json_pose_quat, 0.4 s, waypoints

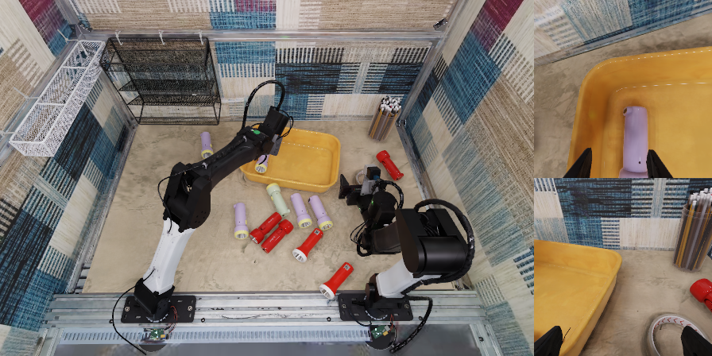R 370 -295 118, 99 8 -14, 7 -100 -3, 93. L 524 5 128, 73 3 -69, -19 -95 -25, 44. Camera -158 -4 892, 56 0 -83, -1 -100 -1
{"right": {"position": [0.370, -0.295, 0.118], "rotation": [0.034, -0.755, -0.020, -0.655], "gripper": 0.093}, "left": {"position": [0.524, 0.005, 0.128], "rotation": [0.077, -0.908, 0.138, -0.388], "gripper": 0.044}}

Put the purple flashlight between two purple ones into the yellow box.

{"left": {"position": [0.496, 0.117, 0.174], "rotation": [0.049, -0.885, 0.011, -0.462], "gripper": 0.058}}
